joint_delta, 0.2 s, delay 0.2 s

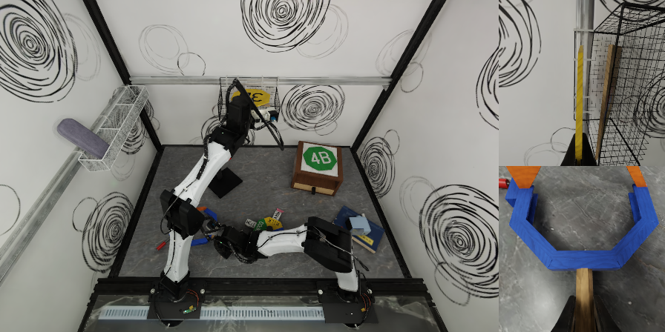R joints 72 116 67 1 10 14, 178 170 36, 38 58 -72, 82 -57 -4, 16. L joints -32 119 132 -21 -22 85, 549 53 433, 98 -15 -12, -12 -2 -99, 4. Camera -137 52 894, 64 -1 -77, 0 -100 1

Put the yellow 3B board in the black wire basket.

R499528478538532508484 L505504420636459539496
